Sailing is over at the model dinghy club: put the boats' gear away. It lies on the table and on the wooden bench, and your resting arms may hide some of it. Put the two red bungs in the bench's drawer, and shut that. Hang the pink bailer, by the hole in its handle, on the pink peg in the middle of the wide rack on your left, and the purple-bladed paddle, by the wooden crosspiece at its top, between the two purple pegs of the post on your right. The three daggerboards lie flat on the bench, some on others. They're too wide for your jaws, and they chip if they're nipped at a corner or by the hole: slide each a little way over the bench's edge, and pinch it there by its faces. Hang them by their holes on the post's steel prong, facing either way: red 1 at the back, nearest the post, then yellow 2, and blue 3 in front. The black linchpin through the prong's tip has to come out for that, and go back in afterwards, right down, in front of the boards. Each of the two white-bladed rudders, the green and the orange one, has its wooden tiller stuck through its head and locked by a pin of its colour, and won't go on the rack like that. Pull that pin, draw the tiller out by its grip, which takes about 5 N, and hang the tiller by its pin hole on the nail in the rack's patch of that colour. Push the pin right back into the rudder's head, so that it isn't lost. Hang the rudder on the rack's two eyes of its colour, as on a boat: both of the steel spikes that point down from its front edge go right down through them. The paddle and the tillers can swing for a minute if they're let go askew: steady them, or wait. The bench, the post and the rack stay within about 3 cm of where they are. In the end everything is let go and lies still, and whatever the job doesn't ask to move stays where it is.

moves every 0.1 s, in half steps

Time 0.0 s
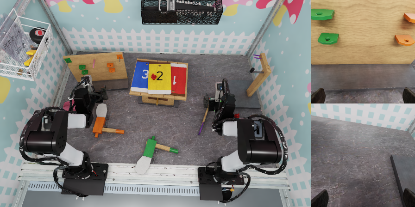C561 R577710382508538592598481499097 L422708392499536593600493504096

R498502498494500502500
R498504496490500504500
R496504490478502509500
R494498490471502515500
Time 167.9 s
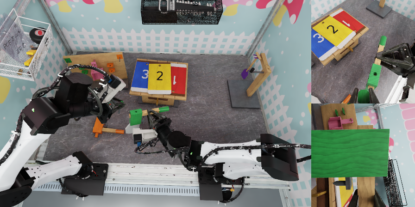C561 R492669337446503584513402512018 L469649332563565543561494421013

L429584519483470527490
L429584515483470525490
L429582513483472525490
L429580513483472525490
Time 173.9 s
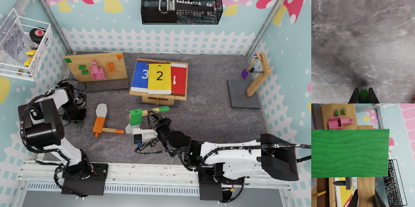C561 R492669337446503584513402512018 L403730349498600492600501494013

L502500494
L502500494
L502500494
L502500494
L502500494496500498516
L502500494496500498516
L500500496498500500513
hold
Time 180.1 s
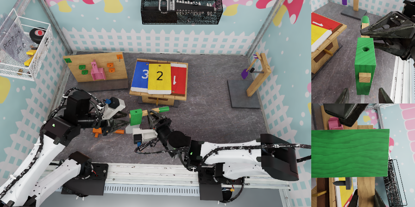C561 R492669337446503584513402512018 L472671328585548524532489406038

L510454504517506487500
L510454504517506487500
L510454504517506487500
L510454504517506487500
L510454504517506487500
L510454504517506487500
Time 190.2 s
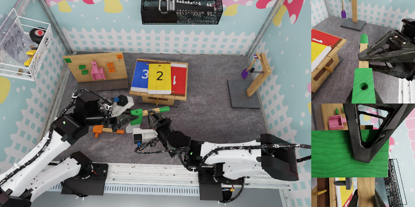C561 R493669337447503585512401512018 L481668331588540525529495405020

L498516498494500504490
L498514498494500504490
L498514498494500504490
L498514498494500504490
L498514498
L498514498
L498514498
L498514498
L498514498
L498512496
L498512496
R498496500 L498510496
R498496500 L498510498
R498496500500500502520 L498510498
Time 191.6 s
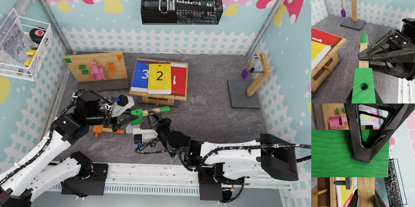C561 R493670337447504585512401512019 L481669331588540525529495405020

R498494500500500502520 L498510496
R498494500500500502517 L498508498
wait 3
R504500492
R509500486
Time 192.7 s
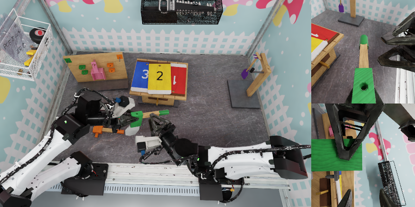C561 R496664328442499582519403512037 L481672330587544523529491405020

R553482468492502496500 L500494504
R545494476487498487500 L500478510510504494490
R535494478485496481500 L501472514514508493490
R539482472483490483500 L501468516514512493490
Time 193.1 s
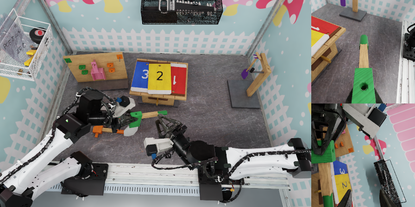C561 R502653322438498579526405518037 L479675332585548523531491405020

R531494481485494485500 L504464510514512491490
R531504481481490485500 L505450514520526489490
R529506475477484485500 L505438518527538487490
R527514473469476489500 L508438506533550484490
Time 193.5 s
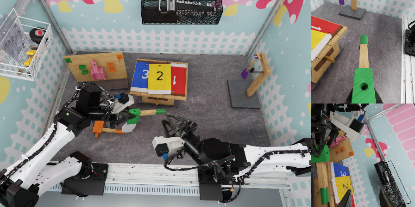C561 R507644319433501574530409528037 L478675336585549519525494403020

R525516475466472498500 L517446479535560482490
R517536479462472498500 L521452439535562480490
R507552480460470496500 L524448421533560476490
R501556478456468496500 L523448427529548477490
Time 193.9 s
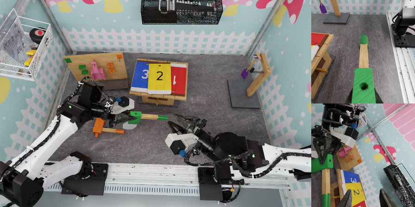C561 R511641316423505564534419547037 L479674332589546503502503400020

R505550476454466500500 L519450435523538479490
R505542472452466502500 L514456455517526481490
R505540468450464502500 L509464470511518483490
R502544466448464502500 L507470480507514486490
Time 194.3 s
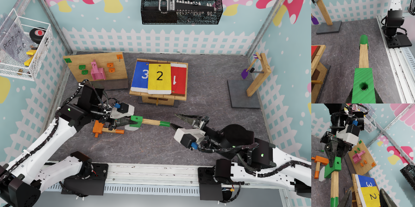C561 R513642315415509552534433566037 L480672327590543498493509401020

R505548468446464502500 L507472482507512488490
R505570476446462502500 L507472484505512488490
R505586484444462503500 L507472484505512488490
R504610490444460503500 L505472484505510488490
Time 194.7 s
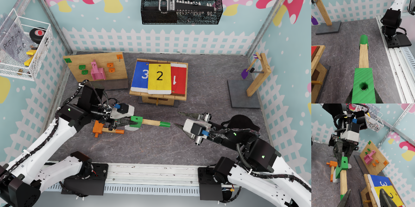C561 R517646318411512543532451581037 L480672327590543498493510401020

R495616486446458502500 L505472484505510488490
R493600482454460506500 L505472486505510488490
R493576480462464508505 L507472486505510488490
R493564484468468507505 L507472486505510488490
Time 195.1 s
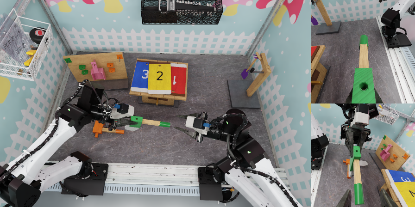C561 R517658320405515529523467592040 L480672327590543498493510401020

R496560492470476505500 L507472486505510488490
R498558494474482503500 L507472486505510488490
R500552494476486503500 L507472486505510488490
R502548496478488501500 L505474488505510488490
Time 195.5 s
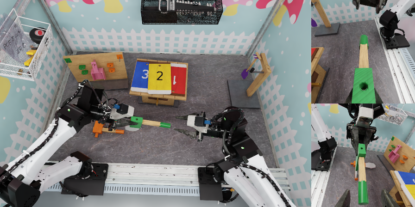C561 R517662320403512520517474595041 L481671326591541496491510401020

R502548500478492501500 L504478492506508490490
R502550502476492499500 L504484496506504494490
R504554504476494499500 L502488500504502496490
R504548504478496499500 L502490502
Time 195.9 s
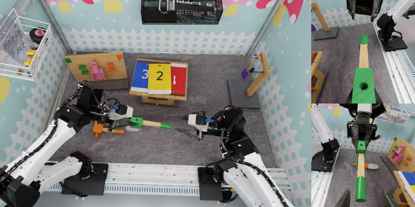C561 R517664321402510517514477596041 L481670325592539494489511401020

R502544500480496497500 L502490502
R502538496482498497500 L502490502
R502538498482500495500 L502490502
R502538500482500495500 L502490504
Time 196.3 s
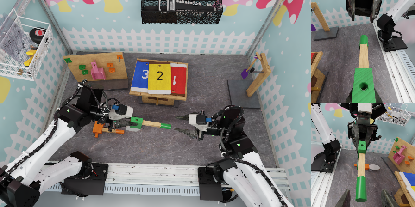C561 R517664321402509515513478597041 L481670325592539494489511401020

R502540500482500493500 L502490502
R502542500482500493500 L502492502
R502542500482502493500 L502492502
R504540500482502493500 L502492502
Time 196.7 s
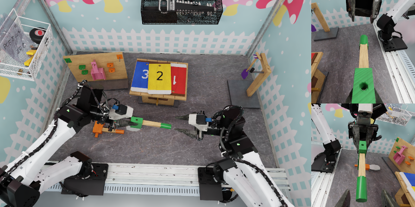C561 R517664321401509515513478597041 L481670325592538494489511401020

R504540500482502493500 L502492502
R504540500482502493500 L502492502
R504540500482502493500 L500492502
R504540500482502493500 L500494502
R502538498484502495500 L500494502
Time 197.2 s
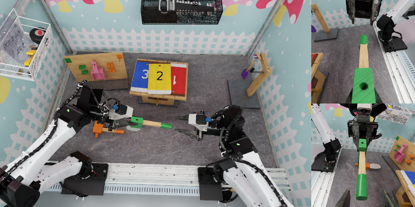C561 R517666321402510515513481597041 L481669325592538494489512401020

R502532498486500495500 L500494502
R502520498490500496500 L500494502
R500510500494500498500 L500496502
R500508500 L500496502
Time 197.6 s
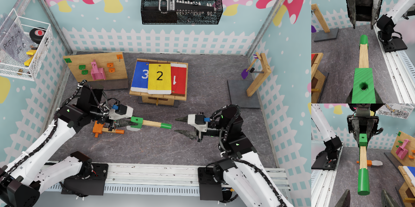C561 R517668321402512515513484598041 L481669325592538494489512401020

R500508498 L500496502
R500508498 L500496502
R500508498 L500496502
R500508498 L500496502
R500508498 L500496502
R500508498 L500496502
R500506498 L500496502
L500496502
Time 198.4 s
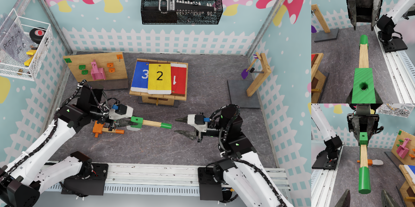C561 R517669321402512515513485598041 L481669325592538494489512401020

hold
hold
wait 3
R496502502
R490506502
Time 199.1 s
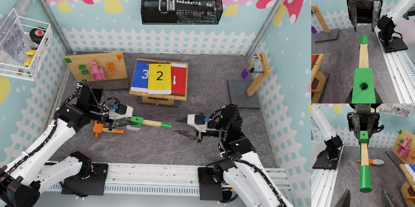C561 R517669320402513514513486598041 L481669325592538494489512401020

R480512507498500504500
R472514509498500506500
R479506513502502506500
R479494517506506506500
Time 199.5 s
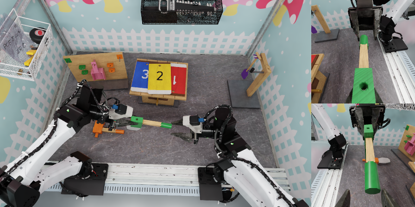C561 R514674320401513511510491599041 L481669325592538494489512401020

R479486519508506506500
R479490515508506506500
R483494517506506504500
R485492515508508504500
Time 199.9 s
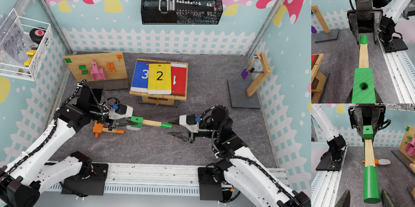C561 R511675321401512510509492599041 L481669325592538494489512401020

R485488515508506504500
R483488515508506504500
R487490515506506504500
R489488513508506504500
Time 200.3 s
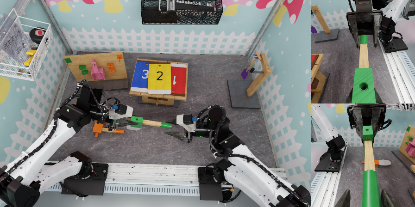C561 R509675321401512510509492599041 L481669325592538494489512401020

R493486512508506504500
R494486510508506504500
R496488510506506504500
R498486508506506504500
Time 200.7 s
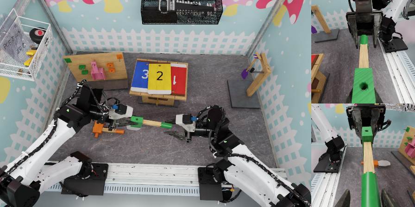C561 R508675321401512511510491599041 L481669325592538494489512401020

R498488508506504504500
R498488506506504504500
R498488506508504504500
R498488506508504504500
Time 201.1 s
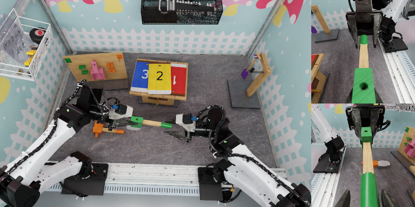C561 R508675321401512511510491599041 L481669325592538494489512401020

R498490506508504504500
R498488506508504504500
R498488506506504504500
R498488506506504504500
R498488506506504504500
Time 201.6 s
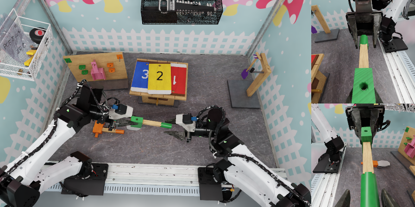C561 R508675322401511511510491599041 L481669325592538494489512401020

R498488506508504504500
R498488506508504502500
R498488506508504502500
R498488506506502502500
R498488506506502502500
R498488506506504502500
R498488506508504502500
R498488506508504502500
R498488506508504502500
R498488506508504502500
R500488506508504502500
R500488506508502504500
R498482508508502504500
R498478510508504504500
R498478510508504504460
R498476510508504504460
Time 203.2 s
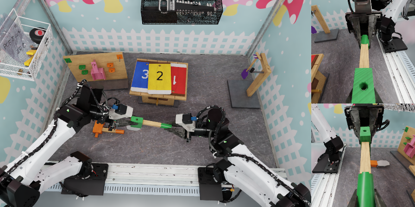C561 R508675322401511512511491599019 L481669325592538494488512401020

R498476510508504504482
R498476508508502504483
R498478508508504504483
R498478508508502504483
R498476508508502504490
R498476508508504504490
R498476508508502504490
R498476508508502504490
R498478508508504504490
R496476506508502504490
R498476508508502504490
R498476508508504504490
R498476508508502504490
R498476508508502504490
R498476508508502504490
R498476508508502504490
R498478508508502504490
R498478506508502504490
R498478506508502504490
R498478506508502504490
R498478508508502504490
R498476508508502504490
R498478506508502504490
R498478506508502504490
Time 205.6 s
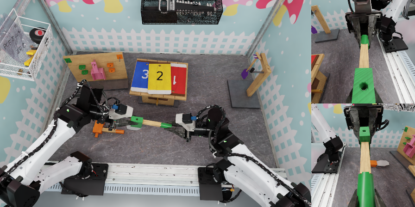C561 R508675322401512512511491599018 L481669325592538494489513401020

R498478506508502504490
R498478506508502504490
R498478506508502504490
R498478506508502504490
R500480506508502504490 L498500500
R504482504506502504490 L496502500
R510486502506502504490 L490502498
